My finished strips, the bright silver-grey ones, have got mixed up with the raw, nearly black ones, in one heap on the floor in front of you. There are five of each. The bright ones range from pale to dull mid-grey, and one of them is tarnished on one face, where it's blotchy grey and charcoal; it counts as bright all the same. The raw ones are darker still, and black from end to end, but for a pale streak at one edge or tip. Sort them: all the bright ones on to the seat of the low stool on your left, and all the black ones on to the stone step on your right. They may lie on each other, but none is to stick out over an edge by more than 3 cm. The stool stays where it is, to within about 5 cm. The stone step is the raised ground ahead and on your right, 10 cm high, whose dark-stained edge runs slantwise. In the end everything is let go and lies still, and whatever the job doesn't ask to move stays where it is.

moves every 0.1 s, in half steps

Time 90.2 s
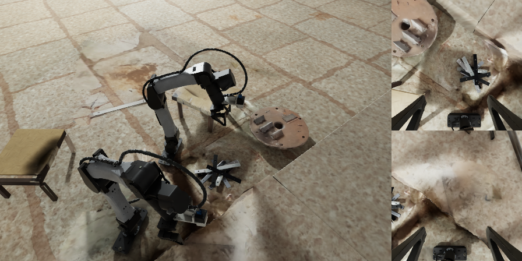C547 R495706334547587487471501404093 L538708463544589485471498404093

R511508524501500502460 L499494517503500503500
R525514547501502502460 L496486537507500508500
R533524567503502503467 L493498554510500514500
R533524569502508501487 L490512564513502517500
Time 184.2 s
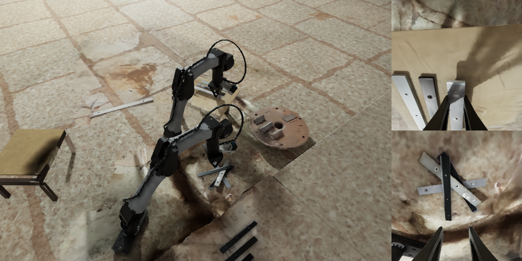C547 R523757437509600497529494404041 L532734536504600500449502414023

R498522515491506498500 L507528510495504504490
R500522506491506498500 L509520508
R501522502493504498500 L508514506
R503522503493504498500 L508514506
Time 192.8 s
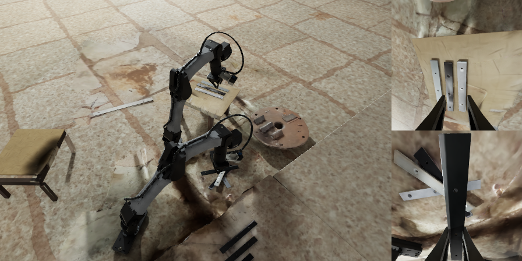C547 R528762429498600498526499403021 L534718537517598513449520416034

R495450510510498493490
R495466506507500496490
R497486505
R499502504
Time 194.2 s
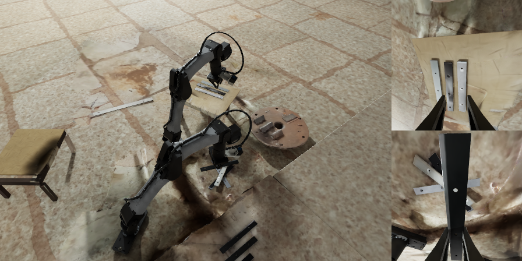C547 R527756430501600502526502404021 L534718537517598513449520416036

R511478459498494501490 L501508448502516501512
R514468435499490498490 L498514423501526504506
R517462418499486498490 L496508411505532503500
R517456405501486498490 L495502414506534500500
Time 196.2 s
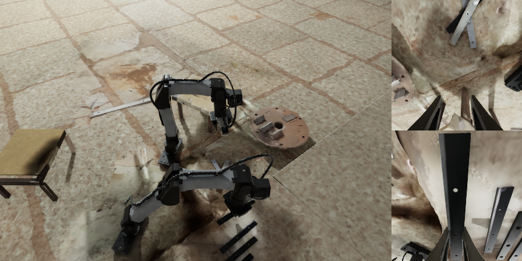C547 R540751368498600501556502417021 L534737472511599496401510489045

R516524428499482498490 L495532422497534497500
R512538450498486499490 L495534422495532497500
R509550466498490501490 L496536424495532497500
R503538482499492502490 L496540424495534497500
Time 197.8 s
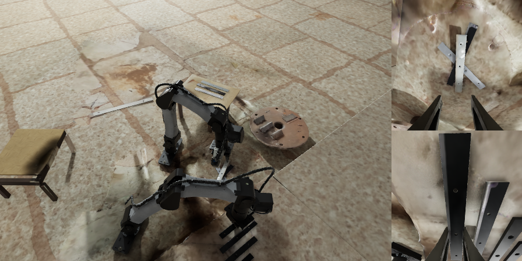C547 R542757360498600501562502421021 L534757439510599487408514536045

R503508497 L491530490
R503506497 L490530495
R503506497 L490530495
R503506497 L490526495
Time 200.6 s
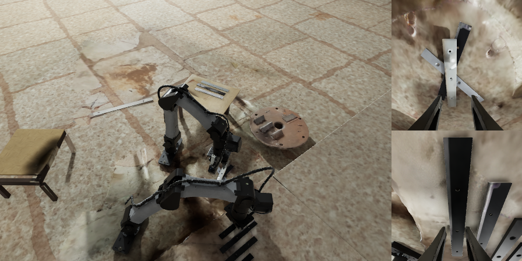C547 R541757360497600502562503421032 L531768438505599489408509537045

L519462494
L519470494
L511480497
L506490500
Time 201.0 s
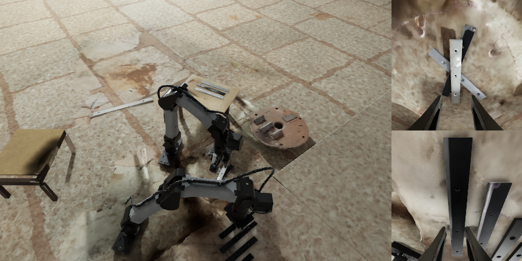C547 R541757360497600502562503421032 L532765438507599488408511537045

L508496500
L508502498
L508504498
L510508497
L508514498
L506512498
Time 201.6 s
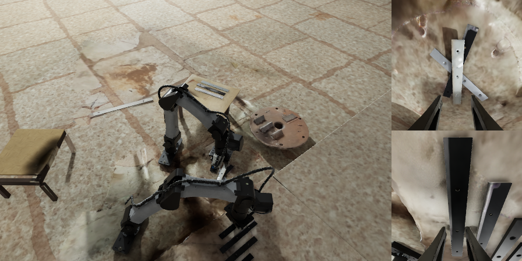C547 R541757360497600502562503421032 L533766437508599488408512537045

L502508501
L502504501
L502504501
L502504501
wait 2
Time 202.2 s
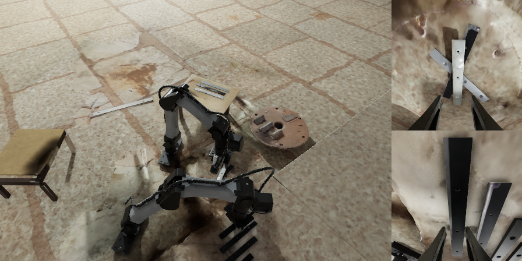C547 R541757360497600502562503421032 L534766437508599488408512537045

hold
hold
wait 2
L500514500
L500528500
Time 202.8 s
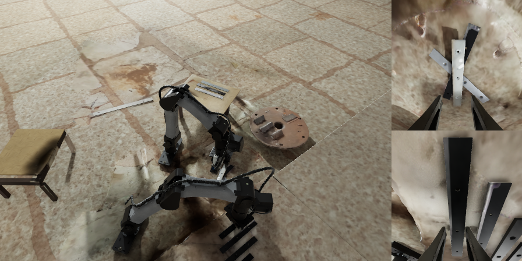C547 R541757360497600502562503421032 L533768437507599488408511537045

R500488500 L499540498499502498500
R500476500 L501544498
R500452500 L508540493498502492500
R499432502501500498500 L512538492498502492500
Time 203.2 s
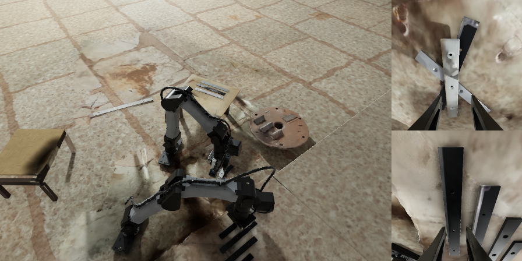C547 R544755360500600501562501421032 L532775438506599488408510537045

R489436503 L514524492498502492500
R478440502502500499500 L512516492498502492500
R474448504502500499500 L512510492498502494500
R478446502501500498500 L508510493
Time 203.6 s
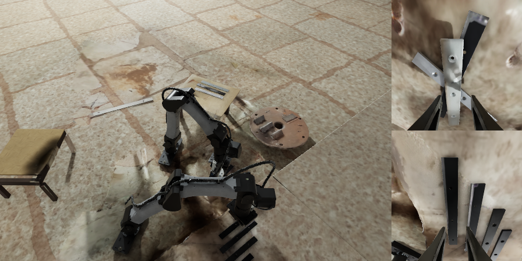C547 R544750360502600501562499421032 L533778437508599487408512537045

R480438504502500493500 L507510496
R484434503502500491500 L503508497
R484432503501500489500 L501506498
R484428503500500487500 L501506498
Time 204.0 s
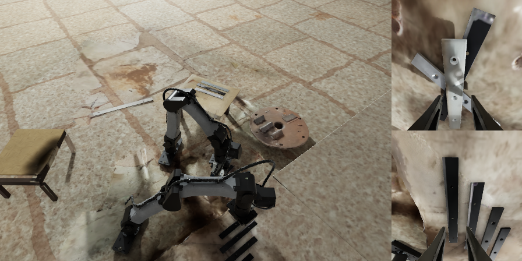C547 R544749360502600501562499421032 L534780437509599487408513537045

R484424503500500487500 L501506498
R484422503500500485500 L501506498
R484426503500500487500 L499504498
R482432503501500489500
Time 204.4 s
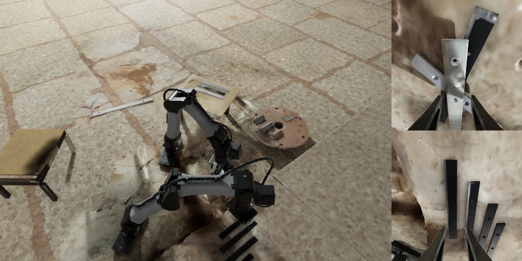C547 R544746360505600500562497421032 L534780437509599487408513537045

R482438503501500489500
R482442503502500491500
R482444503502500491500
R482448503502500493500
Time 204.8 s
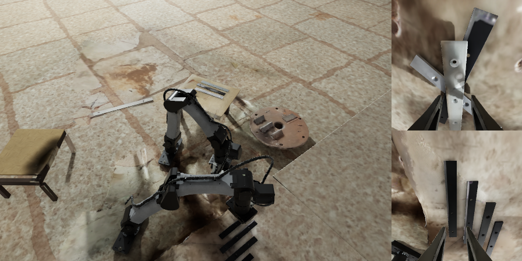C547 R544744360506600500562496421032 L534781436509599487408513538045

R482450503502500493500
R484454503502500493500
R490466503
R497484503
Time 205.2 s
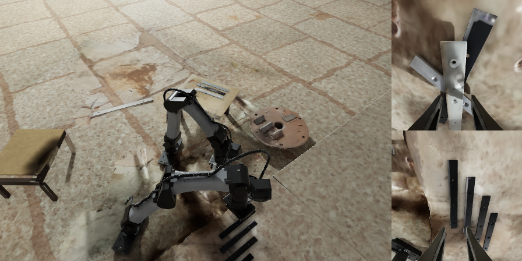C547 R542738360510599500562494421032 L534781436509599487408513538045

hold
R501510502
R502510501
R502510499
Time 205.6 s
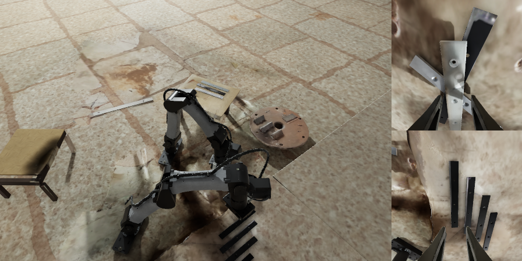C547 R542737360511599501562494421032 L534781436509599487409513538045

R502510499
R504510499
R504510499
R504510499
R504510499
R502510499
R502508499
R502506499
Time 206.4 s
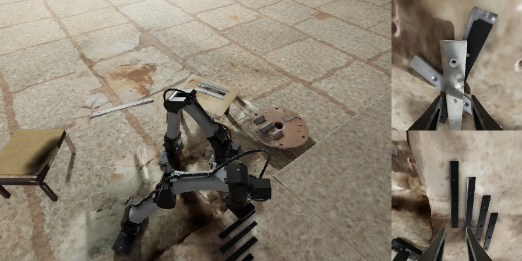C547 R542737360510599501562495421032 L534781436509599487409513538045

R502506499
R502504499
hold
hold
hold
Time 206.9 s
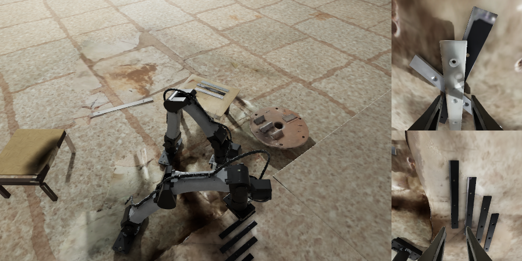C547 R542738360509600501562495421032 L534781436509599487409513538045

L500500500500500500473
L500500500500500500473
L500500500500500500486
L498500501500500500495
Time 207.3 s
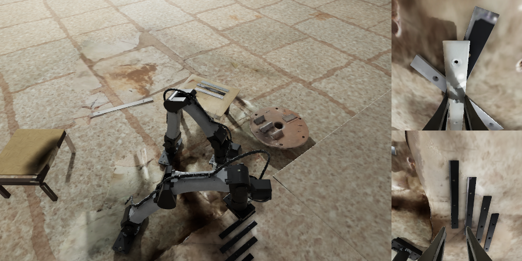C547 R542738360509600501562495421032 L534781436509599487409514538024

L498500501500500500495
L498500501500500500495
L498494501500500500477
L498486501
L498468501501500504490
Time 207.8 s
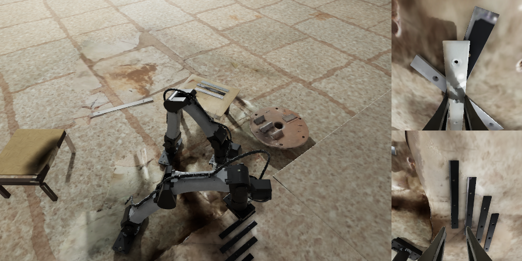C547 R542738360509600501562495421032 L534781436509599487409513538023

L498450501504500505490
L495420506509500508490
L503394503510500505490
L494384516510498505490
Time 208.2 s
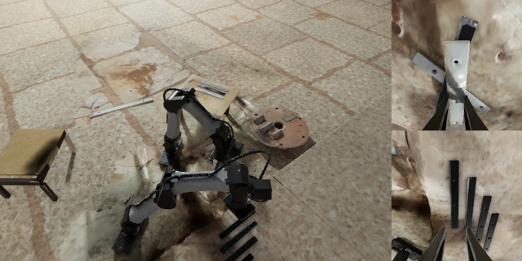C547 R542738360509600501562495421032 L533773437502600492408505539023

L478384532512498507490
L460396548513498509490
L452406554513498509490
L465430542508498506490
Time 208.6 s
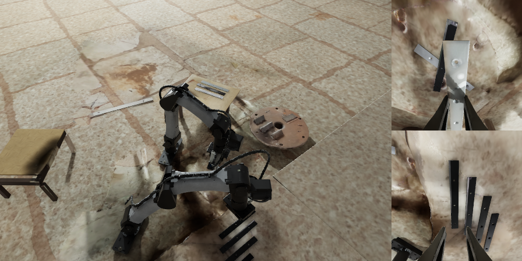C547 R542738360509600501562495421032 L527761442497600498408498540023

L483448528
L498462515
L508468506500500494490
L511468503498500492490
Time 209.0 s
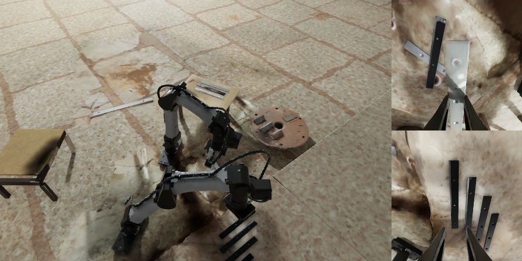C547 R542738360509600501562495421032 L525759444493600501408494539023

L513468502497500490490
L511472503498498492490
L505482503498498494490
L501492502
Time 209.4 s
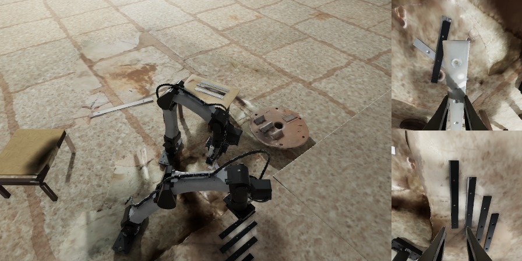C547 R542738360509600501562495421032 L526755444497600500408498539023

hold
hold
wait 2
L502476506499492498490
L501450510499482496490
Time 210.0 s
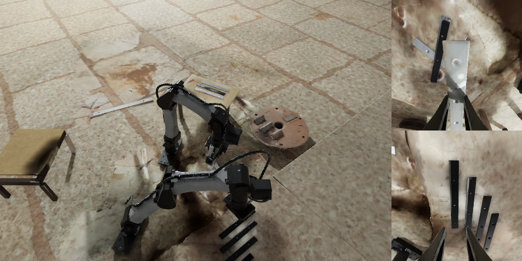C547 R542738360509600501562495421032 L526754445497600500408497538023

L499428525498472494490
L495422539498466494490
L488432556499462498490
L482444564501460502490
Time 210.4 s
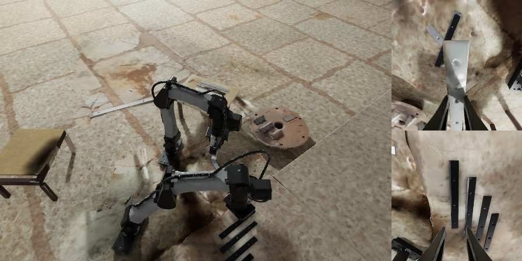C547 R542738360509600501562495421032 L527742451503600497403504523023

L481454568501460502490
L483458570500462500490
L486460571499462498490
L488464572499464498490
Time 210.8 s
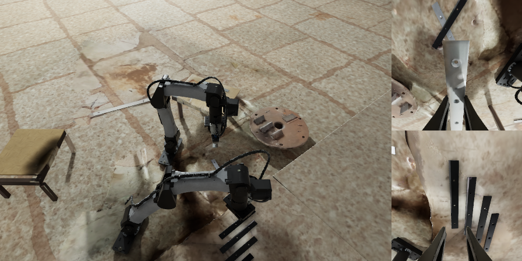C547 R542738360509600501562495421032 L525735463505600498400505501023

R495502526499498498509 L490468572499464496490
R490504551499496498509 L493472573499466496490
R486504573499496498505 L493476573501466496490
R489488589498494492500 L495478573501468496490
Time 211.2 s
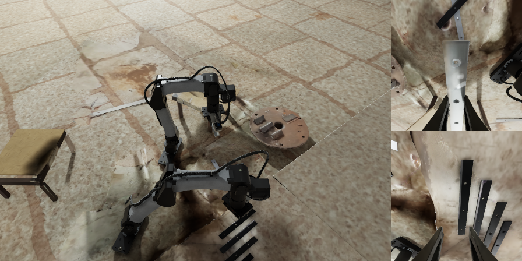C547 R540744366504600502564499423041 L524730476507600499402507479023

R491480588499496490500 L495480575501470496490
R491484582500498492500 L498482576502470493490
R489490576498500494500 L498484578503472495490
R488496577499500496500 L500486577503472495490
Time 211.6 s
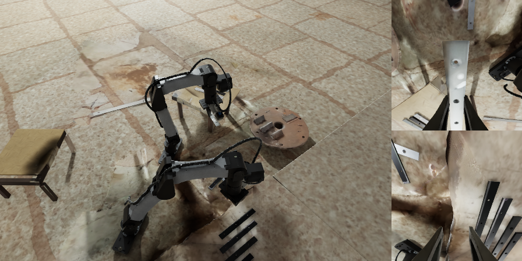C547 R538745380504600502568498427041 L522727490510600502409509460023

R486500579499500498500 L501490579503472495490
R486502579499500498500 L503496580501472498490
R486506579499500498500 L506502582501472502490
R486514579498500501500 L509504585499472502490
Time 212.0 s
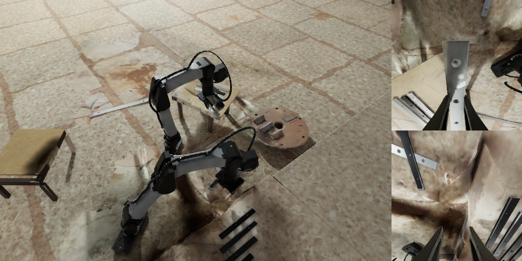C547 R536746393504600502571499429041 L520725503510599505419511443023

R486522577499500502500 L509508585498472501490
R486528579497500505500 L507510586498470501490
R488536579497500505500 L507514586496470501490
R491536580497500505500 L509516587496470501490
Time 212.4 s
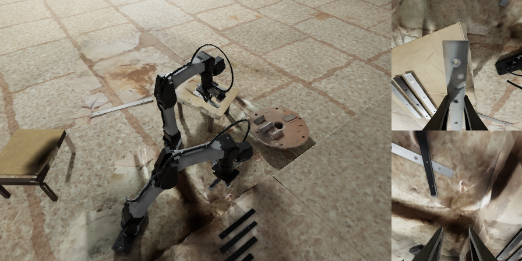C547 R532750406501600501573501432041 L518725516508600505430509429023

R491530582499500502500 L509524587495470504490
R495526581500500500500 L510528583495470504490
R496516556 L511524557496478501490
R496518549500502500500 L511530549494482502490
